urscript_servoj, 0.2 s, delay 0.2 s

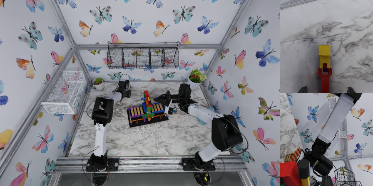R joints 17 94 59 24 -75 -91, 322 -36 268, -4 100 -4, 16 4 99, 0. L joints -13 129 92 -9 3 2, 568 175 45, 67 -19 -72, -27 -96 0, 47. Camera -117 68 881, 63 0 -78, -1 -100 0
servoj([0.2927, 1.6491, 1.0344, 0.4175, -1.3140, -1.5932]) # right
rq_move(255) # right
servoj([-0.2202, 2.2581, 1.6028, -0.1494, 0.0440, 0.0292]) # left
rq_move(129) # left

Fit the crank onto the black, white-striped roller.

servoj([0.2927, 1.6491, 1.0332, 0.4175, -1.3140, -1.5932]) # right
servoj([-0.2198, 2.3746, 1.7114, -0.1431, 0.0442, 0.0282]) # left
rq_move(126) # left
